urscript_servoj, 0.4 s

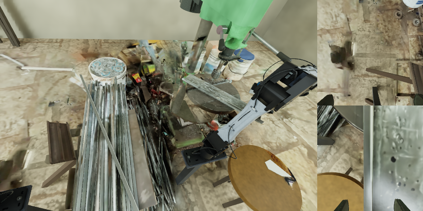R joints -77 110 98 -86 -16 -116, 118 -711 75, 24 19 -95, 62 -79 0, 50. L joints 14 78 98 -84 6 11, 277 449 233, 45 0 -89, 1 -100 1, 92. Camera -181 -31 569, 60 -28 -75, -27 -95 14
servoj([-1.3439, 1.9161, 1.7182, -1.5080, -0.2737, -2.0268]) # right
rq_move(116) # right
servoj([0.2366, 1.3645, 1.7190, -1.4703, 0.1068, 0.1984]) # left
rq_move(0) # left

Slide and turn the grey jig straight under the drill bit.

servoj([-1.3483, 1.8899, 1.6448, -1.4617, -0.2787, -2.0225]) # right
rq_move(118) # right
